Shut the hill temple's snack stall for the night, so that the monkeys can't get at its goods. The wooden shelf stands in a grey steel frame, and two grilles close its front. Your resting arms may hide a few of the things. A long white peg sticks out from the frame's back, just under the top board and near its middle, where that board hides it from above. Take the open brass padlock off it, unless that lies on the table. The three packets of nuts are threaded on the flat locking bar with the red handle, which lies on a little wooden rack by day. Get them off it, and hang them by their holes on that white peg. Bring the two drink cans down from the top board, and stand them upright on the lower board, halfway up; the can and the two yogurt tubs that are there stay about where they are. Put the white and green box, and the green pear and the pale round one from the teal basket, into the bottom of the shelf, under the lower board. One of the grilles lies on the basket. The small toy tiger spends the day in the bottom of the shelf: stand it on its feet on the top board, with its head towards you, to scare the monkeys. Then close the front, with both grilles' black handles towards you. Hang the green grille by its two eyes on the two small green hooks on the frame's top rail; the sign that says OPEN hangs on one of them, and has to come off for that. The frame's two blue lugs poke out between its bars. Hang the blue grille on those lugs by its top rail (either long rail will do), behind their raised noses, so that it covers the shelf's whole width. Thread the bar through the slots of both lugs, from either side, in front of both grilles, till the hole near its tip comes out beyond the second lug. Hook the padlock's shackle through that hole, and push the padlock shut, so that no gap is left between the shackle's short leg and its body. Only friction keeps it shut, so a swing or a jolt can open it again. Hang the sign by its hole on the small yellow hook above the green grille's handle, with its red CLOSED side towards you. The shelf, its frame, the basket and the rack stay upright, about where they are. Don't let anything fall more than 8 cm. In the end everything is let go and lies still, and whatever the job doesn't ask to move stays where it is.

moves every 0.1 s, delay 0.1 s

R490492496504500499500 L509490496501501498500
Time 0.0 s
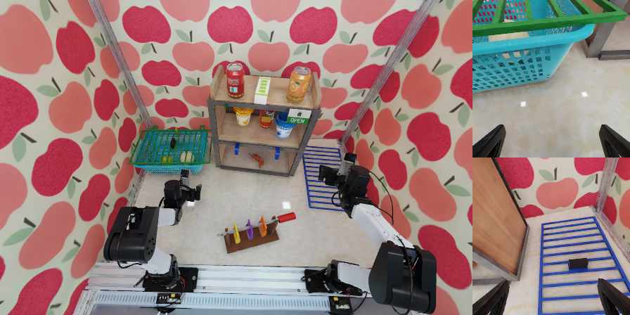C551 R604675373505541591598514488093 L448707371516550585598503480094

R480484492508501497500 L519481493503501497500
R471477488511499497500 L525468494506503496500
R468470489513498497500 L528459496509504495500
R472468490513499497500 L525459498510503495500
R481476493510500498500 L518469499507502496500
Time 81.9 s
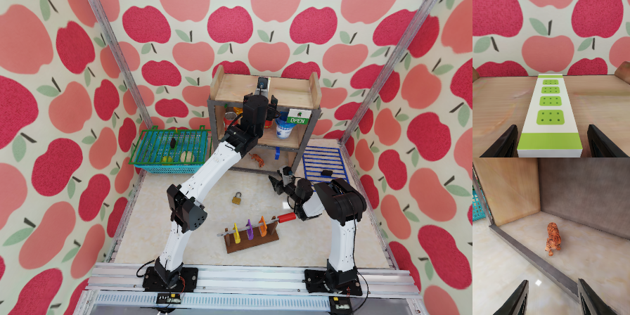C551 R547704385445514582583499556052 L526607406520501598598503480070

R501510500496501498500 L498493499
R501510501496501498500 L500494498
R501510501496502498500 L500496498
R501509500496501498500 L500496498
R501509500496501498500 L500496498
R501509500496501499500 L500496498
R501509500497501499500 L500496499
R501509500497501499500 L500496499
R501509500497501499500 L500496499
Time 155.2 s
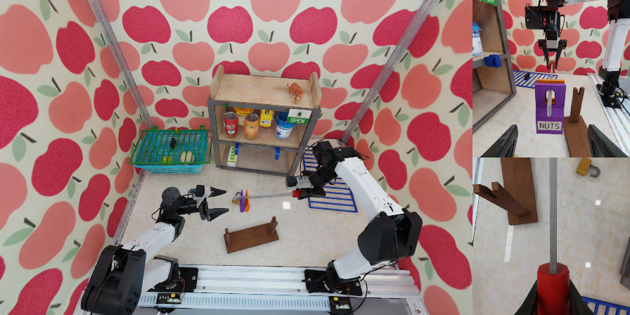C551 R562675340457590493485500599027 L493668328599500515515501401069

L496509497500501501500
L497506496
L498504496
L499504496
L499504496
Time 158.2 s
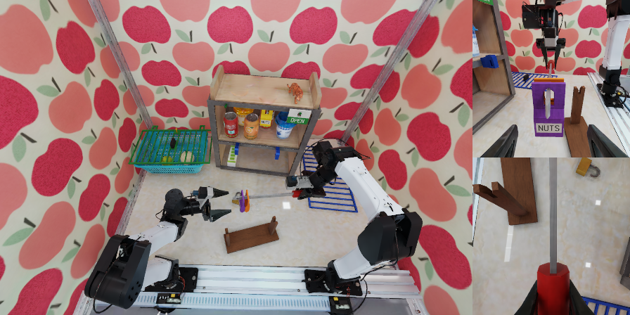C551 R562675340457590493485500599027 L498670328599498514514502401069

L529486516502497493500
L528486516502497493500
L525487514502497494500
L521489513502497494500
L514491511501497496500
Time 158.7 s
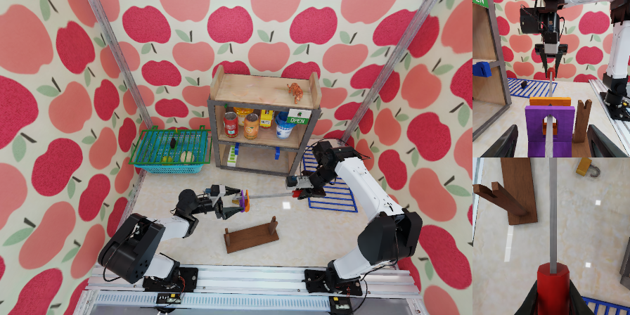C551 R562675340457590493485500599027 L507668330599493514514503401069

L511495508500498497500
L510497506
L511500504499500498500
L512502504498501499500
L511502504
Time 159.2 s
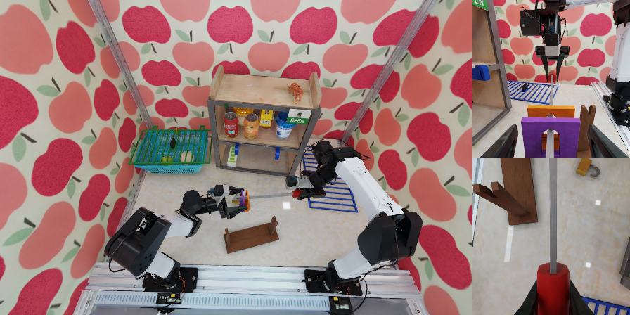C551 R562676340457590493485500599027 L511669331599491515515503401069

L512501504498501499500
L510500504
L508498505
L506497505
L505497505
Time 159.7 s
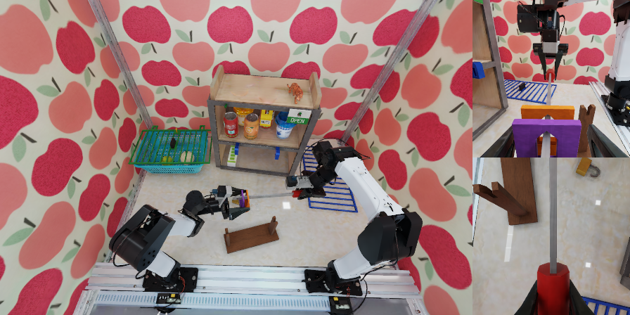C551 R562676340457590493485500599027 L513670331599492514514502401069

L505498505
L505498505
L505498505
L505498505
L505498505
L505498503
L503499501
hold
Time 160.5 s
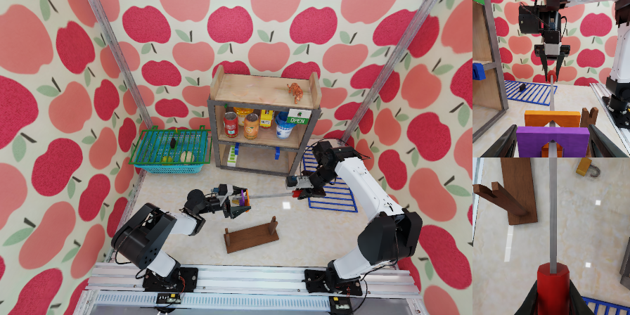C551 R562676340457590493485500599027 L514670332599491514514501401069

hold
hold
L501500501500500500460
L501500501500500500460
L501500500500500500460
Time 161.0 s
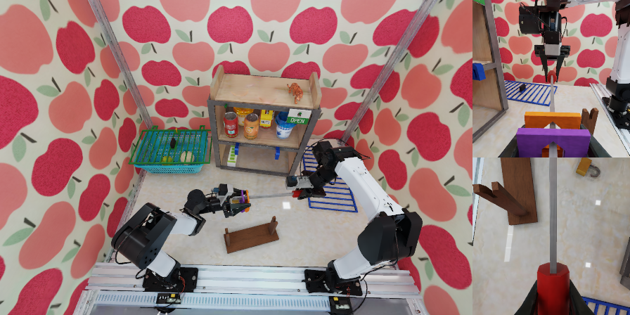C551 R562676340457590493485500599027 L514670332599491514514501401048

L500500499500501500460
L500500500500501500460
L500500500500501500460
L500496498
L499492497500502501490
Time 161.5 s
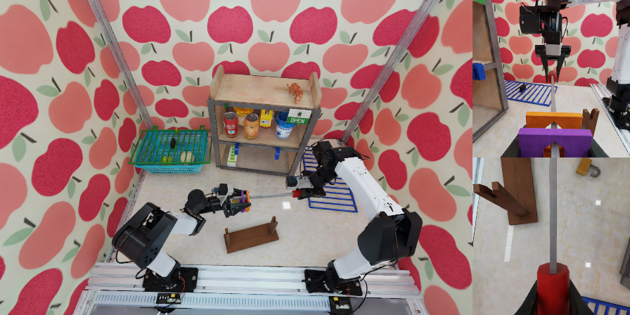C551 R562676340457590493485500599027 L514670332599491514515501401046

R507502498 L493495495499502501490
R515503496498499500490 L487499493498502502490
R518504496 L484501491498502502490
R520504496 L483503491497502502490
R517505496498497500490 L484502490498502501490
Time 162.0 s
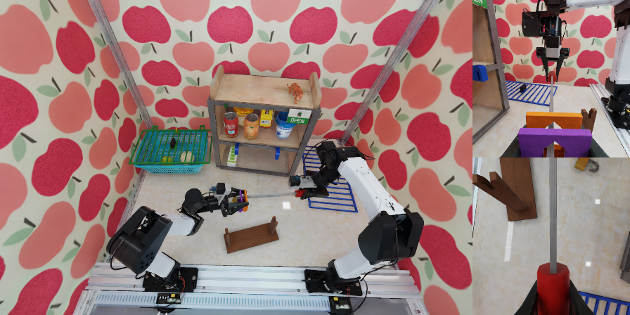C551 R566676341457590494486500599027 L511668331599491514514501401046

R516505496498497500490 L485501490
R517506496498497499490 L484500490
R517506496497497499490 L484497490501502500490
R518506497497498499490 L484497491
R518507497497499498490 L485498492501501500490
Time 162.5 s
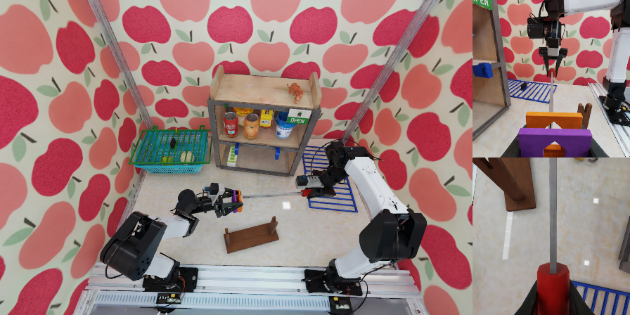C551 R572676341457590495486499599027 L506667331599491514514500401046

R513505496497499498490 L489499492
R508504495497498498490 L493499491
R505503494497497499490 L496500492
R504503494497498499490 L496501493
R504503495497498498490 L500495507501493500490
